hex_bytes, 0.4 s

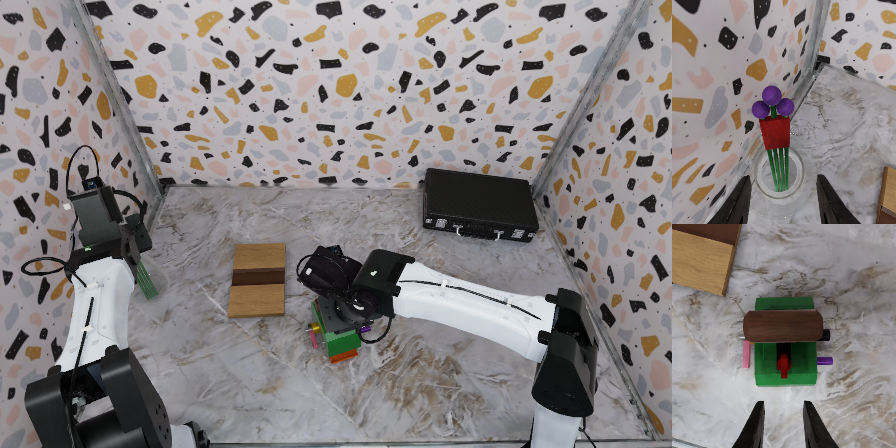R 31 688 381, -12 92 38, 95 0 32, 28. L -412 620 508, -42 58 70, 85 0 52, 49. Camera 848, 2 75 66, 100 -3 0

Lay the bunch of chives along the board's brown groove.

7FD8047FE800800800B588038067F27F97F78097E7
